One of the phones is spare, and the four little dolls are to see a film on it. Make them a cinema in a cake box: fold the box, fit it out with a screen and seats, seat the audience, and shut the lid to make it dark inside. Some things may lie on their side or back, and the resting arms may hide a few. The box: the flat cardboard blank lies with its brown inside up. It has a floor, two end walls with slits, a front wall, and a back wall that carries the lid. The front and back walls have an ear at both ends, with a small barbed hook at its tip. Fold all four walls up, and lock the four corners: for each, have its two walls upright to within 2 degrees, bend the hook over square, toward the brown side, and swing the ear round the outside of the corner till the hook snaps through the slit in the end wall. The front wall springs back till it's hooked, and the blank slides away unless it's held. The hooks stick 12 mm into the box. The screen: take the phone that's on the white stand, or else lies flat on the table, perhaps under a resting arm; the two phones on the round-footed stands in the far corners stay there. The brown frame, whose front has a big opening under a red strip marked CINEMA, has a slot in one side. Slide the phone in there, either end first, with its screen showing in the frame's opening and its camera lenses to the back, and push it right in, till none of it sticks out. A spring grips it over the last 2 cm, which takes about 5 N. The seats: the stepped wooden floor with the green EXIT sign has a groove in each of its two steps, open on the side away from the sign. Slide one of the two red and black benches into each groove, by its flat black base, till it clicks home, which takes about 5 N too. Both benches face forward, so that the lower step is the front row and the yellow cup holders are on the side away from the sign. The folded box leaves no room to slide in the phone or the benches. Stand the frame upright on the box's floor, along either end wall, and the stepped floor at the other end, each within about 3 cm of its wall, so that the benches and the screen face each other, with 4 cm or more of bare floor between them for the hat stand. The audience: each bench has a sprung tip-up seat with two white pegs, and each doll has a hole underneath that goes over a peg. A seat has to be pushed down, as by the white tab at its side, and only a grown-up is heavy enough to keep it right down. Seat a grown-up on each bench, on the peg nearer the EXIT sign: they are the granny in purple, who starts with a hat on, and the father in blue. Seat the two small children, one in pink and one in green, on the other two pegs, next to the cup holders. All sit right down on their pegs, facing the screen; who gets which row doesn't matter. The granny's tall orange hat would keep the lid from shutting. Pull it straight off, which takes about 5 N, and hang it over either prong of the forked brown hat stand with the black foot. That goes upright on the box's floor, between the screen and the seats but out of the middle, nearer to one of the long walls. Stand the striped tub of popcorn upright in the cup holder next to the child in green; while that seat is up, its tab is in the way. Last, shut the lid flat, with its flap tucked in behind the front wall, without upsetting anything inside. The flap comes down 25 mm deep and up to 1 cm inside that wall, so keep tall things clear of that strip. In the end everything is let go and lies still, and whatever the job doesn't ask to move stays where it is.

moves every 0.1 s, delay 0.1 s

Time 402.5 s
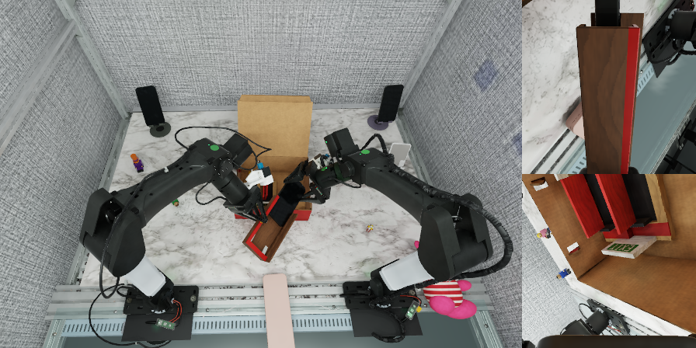C556 R519677357425567503561570463073 L498670329559572463561430462018

R493502489
R494502490
R495502489
R496503491
R496503491
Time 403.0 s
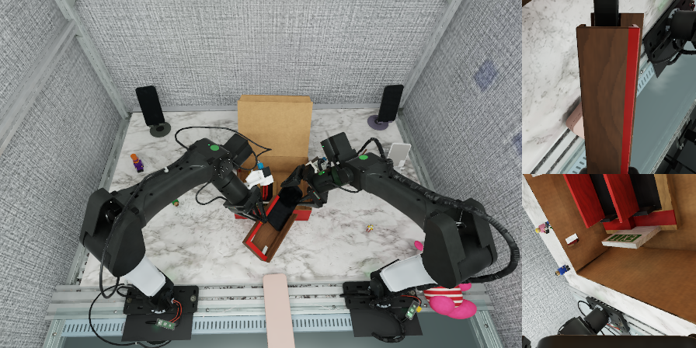C556 R517677354425566503561571464073 L498670329559572463561430462018

R497502493
R498503494
R498503494
R497503493
R496503492
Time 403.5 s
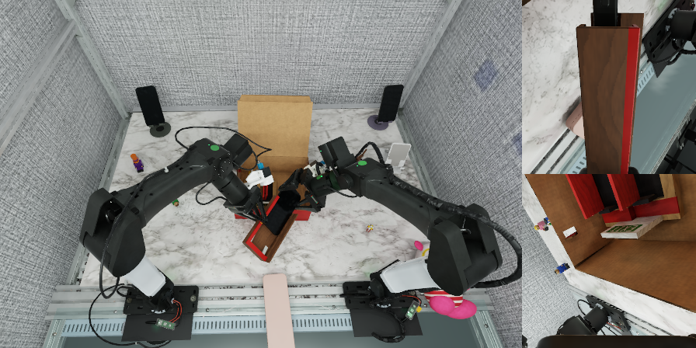C556 R515677350425566504561571464073 L498670329559572463561430462018

R497503494
R498503497
R500503499
R500503500
R500503500
